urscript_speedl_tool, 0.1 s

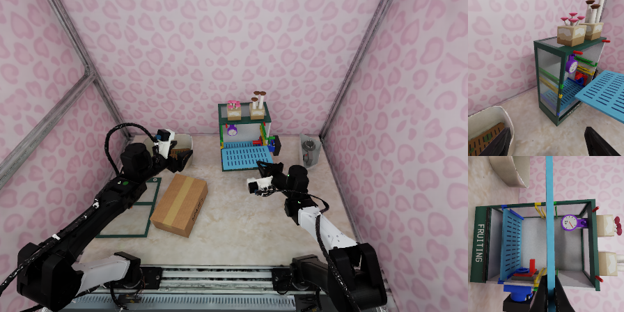R 103 645 500, -60 13 79, -2 -99 15, 6. L -191 571 517, 56 19 80, 82 0 -57, 77. Camera 880, 0 77 64, 100 0 0

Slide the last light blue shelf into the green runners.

speedl(in_tool([-0.024, 0.006, 0.019, 0.01, -0.07, -0.01]), a=5) # right
rq_move(255) # right
speedl(in_tool([0.000, 0.000, 0.000, 0.00, 0.00, 0.00]), a=5) # left
rq_move(40) # left
